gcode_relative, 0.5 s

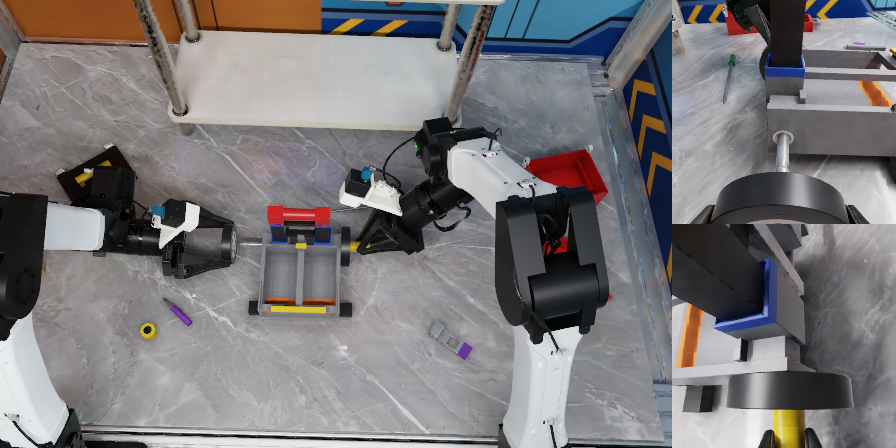R 332 -95 43, -27 70 -66, 93 1 -36, 16. L 329 124 39, 3 -98 -20, -100 -2 -5, 64. Camera -43 -40 890, 43 -1 -90, 2 -100 2

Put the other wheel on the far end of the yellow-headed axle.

T1 G91 G1 X0.0 Y0.0 Z0.0 A0.0 B0.0 C0.0 S1.5
T2 G91 G1 X0.5 Y-0.4 Z0.0 A0.0 B-0.2 C-0.1 S51.2
